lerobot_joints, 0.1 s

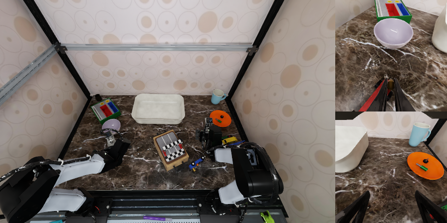R joints 3 91 25 36 4 -2, 389 -301 71, 87 -4 -50, -1 -100 6, 92. L joints -34 83 27 -1 -44 -50, 298 240 57, 72 34 -61, 46 -89 5, 14. Camera -58 -53 795, 64 -2 -77, -1 -100 1
{"right_j1.pos": 3.4, "right_j2.pos": 90.8, "right_j3.pos": 25.3, "right_j4.pos": 35.6, "right_j5.pos": 4.0, "right_j6.pos": -1.9, "right_grip.pos": 100, "left_j1.pos": -34.1, "left_j2.pos": 83.1, "left_j3.pos": 27.0, "left_j4.pos": -0.9, "left_j5.pos": -43.8, "left_j6.pos": -49.6, "left_grip.pos": 15}

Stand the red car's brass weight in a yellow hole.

{"right_j1.pos": 3.4, "right_j2.pos": 90.8, "right_j3.pos": 25.3, "right_j4.pos": 35.6, "right_j5.pos": 4.0, "right_j6.pos": -1.9, "right_grip.pos": 100, "left_j1.pos": -34.1, "left_j2.pos": 81.3, "left_j3.pos": 27.4, "left_j4.pos": -6.7, "left_j5.pos": -42.8, "left_j6.pos": -49.7, "left_grip.pos": 0}
